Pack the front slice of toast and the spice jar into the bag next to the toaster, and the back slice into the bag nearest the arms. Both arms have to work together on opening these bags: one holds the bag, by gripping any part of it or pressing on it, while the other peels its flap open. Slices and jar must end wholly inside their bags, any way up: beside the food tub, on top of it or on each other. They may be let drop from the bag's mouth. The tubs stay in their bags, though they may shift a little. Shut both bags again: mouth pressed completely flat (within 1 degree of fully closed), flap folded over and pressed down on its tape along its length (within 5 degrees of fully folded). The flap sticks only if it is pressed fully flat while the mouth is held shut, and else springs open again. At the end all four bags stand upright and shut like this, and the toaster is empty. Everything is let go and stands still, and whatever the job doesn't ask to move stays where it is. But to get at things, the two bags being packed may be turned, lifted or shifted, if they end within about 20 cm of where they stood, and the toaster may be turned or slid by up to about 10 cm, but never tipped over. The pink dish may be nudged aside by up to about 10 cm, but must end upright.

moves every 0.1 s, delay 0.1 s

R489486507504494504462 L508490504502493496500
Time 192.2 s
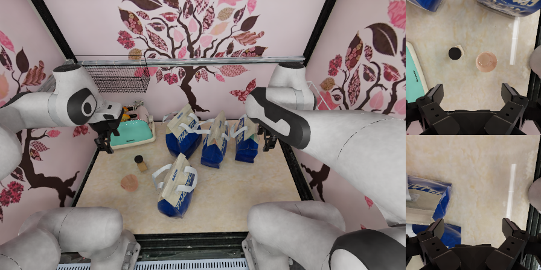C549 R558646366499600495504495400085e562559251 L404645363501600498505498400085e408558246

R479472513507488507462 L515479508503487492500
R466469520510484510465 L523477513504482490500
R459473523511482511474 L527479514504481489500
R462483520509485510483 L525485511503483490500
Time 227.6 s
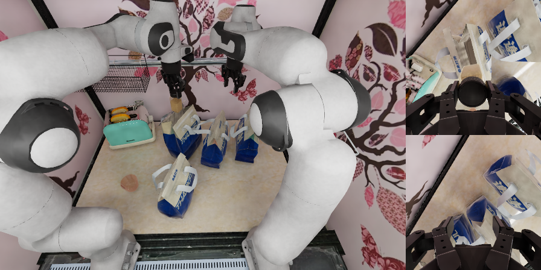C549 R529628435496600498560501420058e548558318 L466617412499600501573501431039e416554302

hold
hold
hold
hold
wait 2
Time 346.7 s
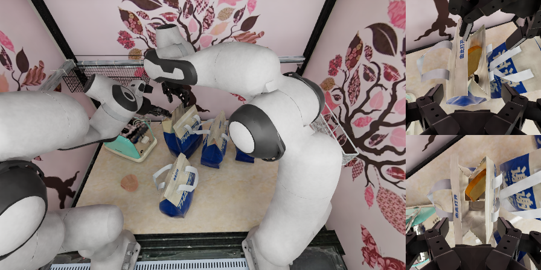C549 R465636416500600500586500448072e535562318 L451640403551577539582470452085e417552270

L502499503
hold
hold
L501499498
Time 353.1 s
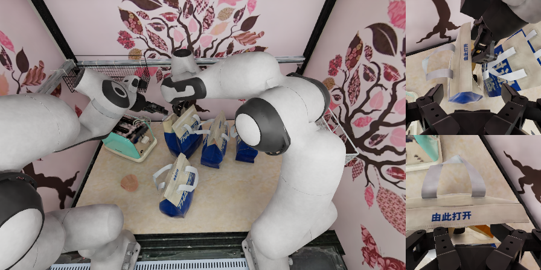C549 R469657426490598514552493585055e539562322 L448634401552576539582469452085e417553264

R500519497500498503500
R499517497500498504500
R499517498501498504500
R499517498501498504500
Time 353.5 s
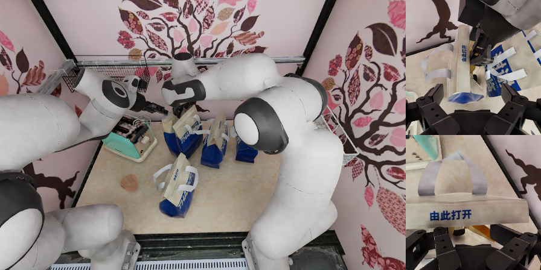C549 R469660426490598514552493585055e539563323 L448634401552576539582469452085e417553264

R499516497500498504500
R500518497500498503500
R499521497500498503500
R500521497500498503500
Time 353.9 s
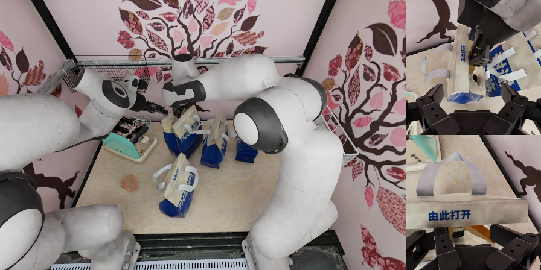C549 R468660426489598515552493585055e539563323 L448634401552576539582469452085e417553264

R500524497499498503500
R501527496499498503500
R501529496499498503500
R502532496498498503500
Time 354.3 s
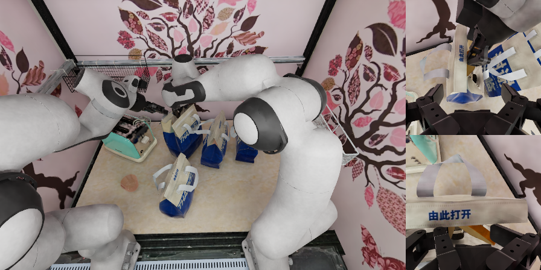C549 R467660427488598517552492585055e539563323 L448634401552576539582469452085e417553264

R502535495498498502500
R503537495498498502500
R500500500500500500500
R500500500
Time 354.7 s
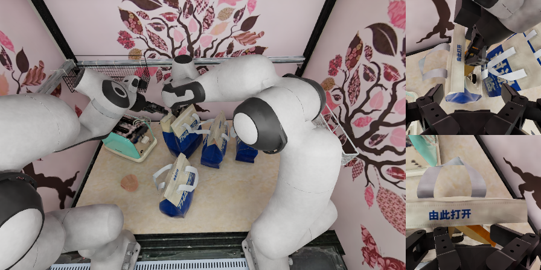C549 R466660428487597518552491585055e539563323 L448634401552576539582469452085e417553264

hold
hold
R500503500
R501504499
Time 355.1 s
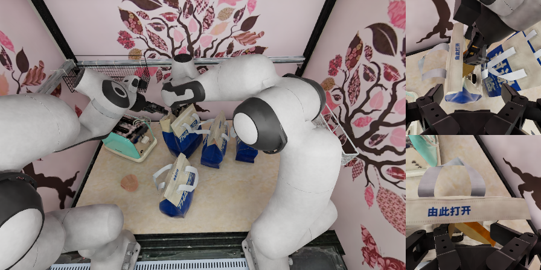C549 R466659428487598518552491585055e539563323 L448634401552576539582469452085e417553264

R501504499
R500504499
R500503499
R500503499
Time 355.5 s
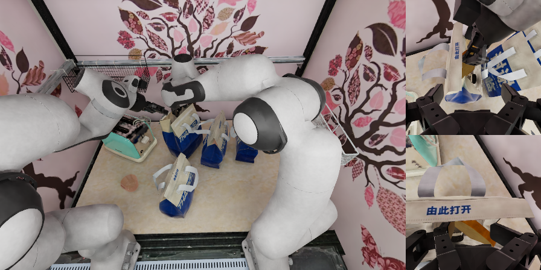C549 R466660428487598518552492585055e539563323 L448634401552576539582469452085e417553264

R500503499
R502499498 L486498496
R504495496499500500500 L472496491
R505491495498499500500 L462494488
R507487494 L455492484
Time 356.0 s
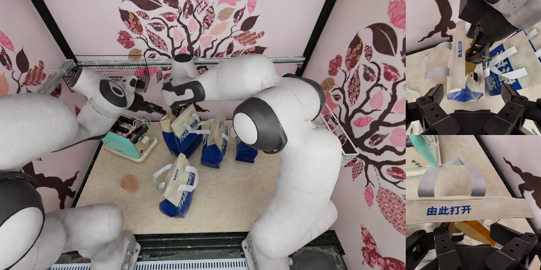C549 R467659428487598517552492585055e539563323 L443634400551577538582469452085e417553263

R508484493498499500500 L453492481
R509483492498499500500 L457492480
R509481491497499500500 L458492480
R509480491497498500500 L458492480
